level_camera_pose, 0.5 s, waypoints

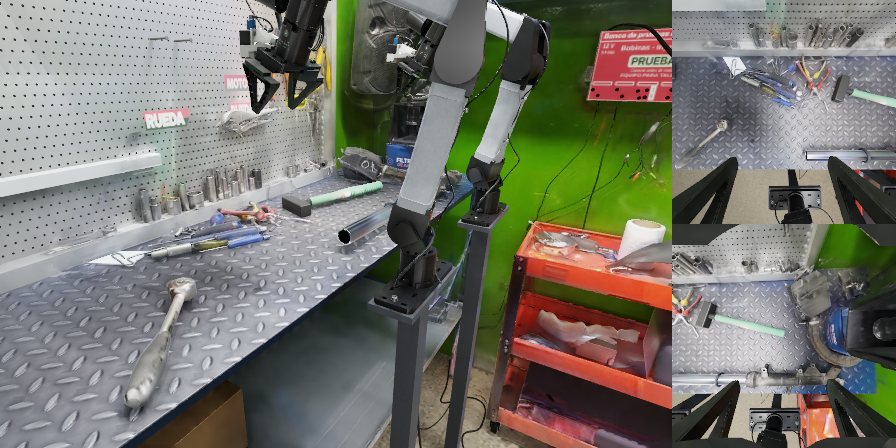R 205 45 1191, -40 88 27, 57 1 82, 92. L -109 50 741, -38 89 27, 57 -1 82, 92. Camera 352, 0 36 93, 100 0 0
R551511548460588527557501582092 L473513435462589527557499582092

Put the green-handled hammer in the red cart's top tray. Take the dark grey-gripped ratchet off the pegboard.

R538518544463592515536499593084 L466520424471593522566503575082
